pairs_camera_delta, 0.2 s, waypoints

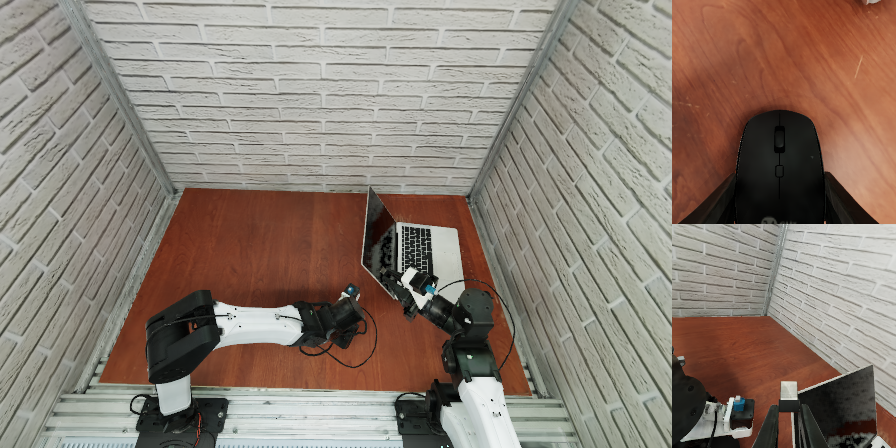R 121 119 704, -76 -50 42, 63 -74 24, 13. L 17 274 869, 30 21 93, 84 42 -36, 58. Camera 882, 2 -63 -78

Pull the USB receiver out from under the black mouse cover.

R: position x=-21 y=+5 z=+8 rotation rx=-10.0 ry=-3.9 rz=+5.4 grip=-7 | L: position x=-13 y=-33 z=-43 rotation rx=-1.4 ry=+8.6 rz=-18.0 grip=-7
